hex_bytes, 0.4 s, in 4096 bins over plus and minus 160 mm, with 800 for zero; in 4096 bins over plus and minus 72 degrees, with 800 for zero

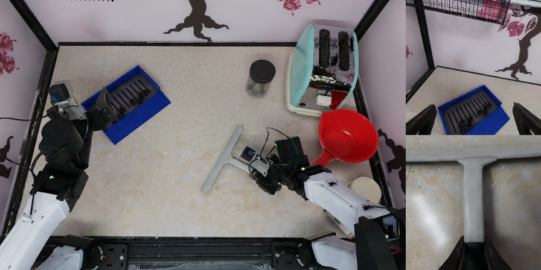R 167 855 238, -45 86 25, 52 2 86, 20. L -287 608 367, -10 18 98, 98 -14 12, 93. Camera 875, 0 92 40, 100 0 0

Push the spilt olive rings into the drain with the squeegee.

7FB807801804800809FFF800800800800800800000
